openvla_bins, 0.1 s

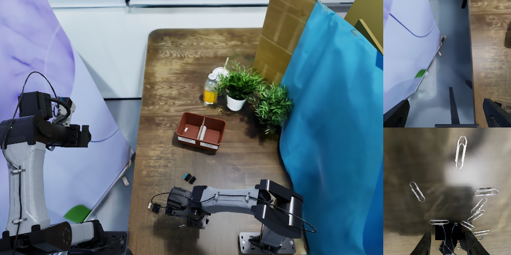R 18 351 897, -2 55 84, 9 -83 55, 44. L -380 32 753, -1 10 99, 100 1 1, 92. Camera 965, 1 -55 -84

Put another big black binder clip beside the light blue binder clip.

128 128 128 128 128 128 118 128 128 128 128 128 128 255
